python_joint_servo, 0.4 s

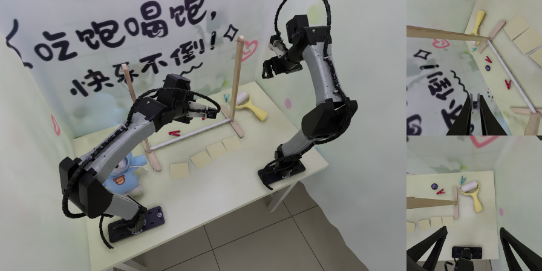R joints -14 77 97 -83 -7 -12, 277 -357 302, 47 0 -88, 0 -100 0, 93. L joints -55 78 78 -39 -7 78, 245 -4 287, 54 -57 -62, -50 37 -78, 15. Camera -295 157 878, 55 -20 -81, -35 -94 0
right.servo_j([-0.241, 1.347, 1.696, -1.446, -0.114, -0.207])
right.gripper.move(0.093)
left.servo_j([-0.958, 1.355, 1.359, -0.675, -0.117, 1.365])
left.gripper.move(0.015)

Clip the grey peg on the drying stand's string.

left.servo_j([-0.986, 1.191, 1.282, -0.319, -0.030, 1.503])
left.gripper.move(0.010)
